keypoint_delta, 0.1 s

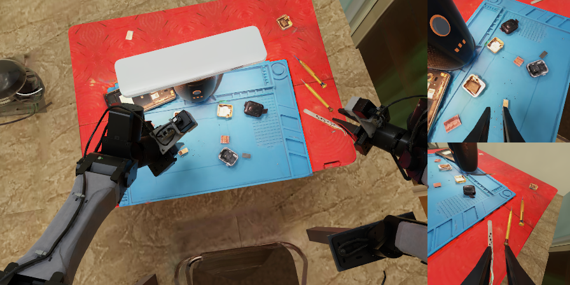R 296 771 239, -65 52 55, 57 -14 81, 22. L -84 762 176, 50 79 36, 57 1 -82, 20. Camera 817, 0 97 22, 100 0 0

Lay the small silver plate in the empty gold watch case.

R500500500503500504498501496 L495517494508500468516502483
